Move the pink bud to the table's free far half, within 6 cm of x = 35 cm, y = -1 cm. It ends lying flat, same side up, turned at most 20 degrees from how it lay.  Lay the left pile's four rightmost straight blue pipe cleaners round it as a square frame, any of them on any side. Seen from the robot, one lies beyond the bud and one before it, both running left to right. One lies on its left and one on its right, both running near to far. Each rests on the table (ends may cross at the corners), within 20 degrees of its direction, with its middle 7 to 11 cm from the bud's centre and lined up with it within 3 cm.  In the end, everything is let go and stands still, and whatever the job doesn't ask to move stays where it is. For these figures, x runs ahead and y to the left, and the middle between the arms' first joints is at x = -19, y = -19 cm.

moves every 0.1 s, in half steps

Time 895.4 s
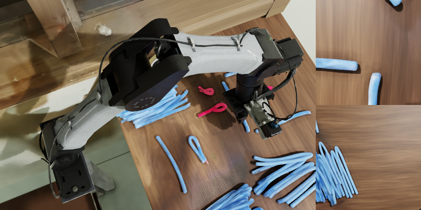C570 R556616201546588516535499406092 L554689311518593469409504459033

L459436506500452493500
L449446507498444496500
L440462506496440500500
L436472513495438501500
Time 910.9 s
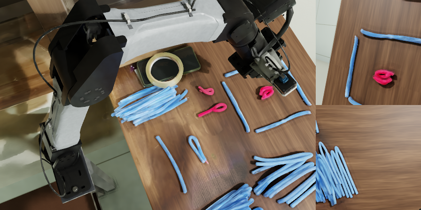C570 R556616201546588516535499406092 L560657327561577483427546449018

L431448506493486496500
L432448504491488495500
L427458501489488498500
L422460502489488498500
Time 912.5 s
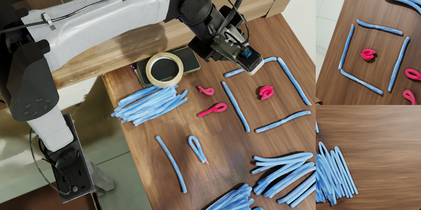C570 R556616201546588516535499406092 L540642328564575483434543438018

L478492498498494499500
L478492498
L479492499
L479492499
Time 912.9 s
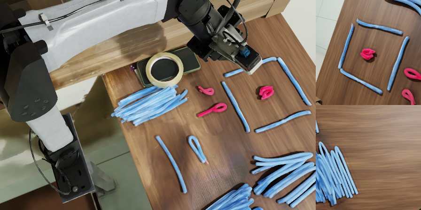C570 R556616201546588516535499406092 L539642328564575483434543438018

L482494499
L489498498
L496504500
L499504502
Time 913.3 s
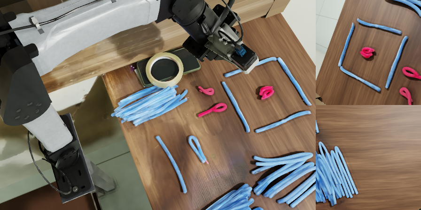C570 R556616201546588516535499406092 L537641327565574484435543437018

hold
hold
hold
hold
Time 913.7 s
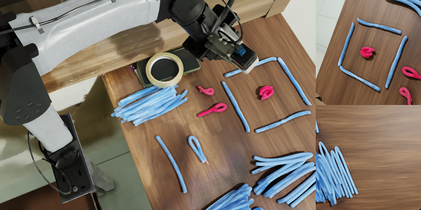C570 R556616201546588516535499406092 L537641328565575484436542436018

hold
hold
hold
hold
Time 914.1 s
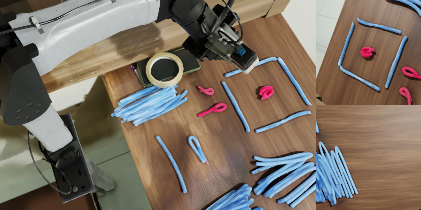C570 R556616201546588516535499406092 L537641328565575484436542436018

hold
hold
hold
hold
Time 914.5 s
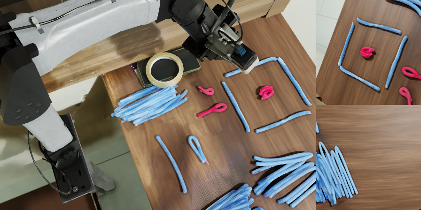C570 R556616201546588516535499406092 L537641328565575484436542436018

done
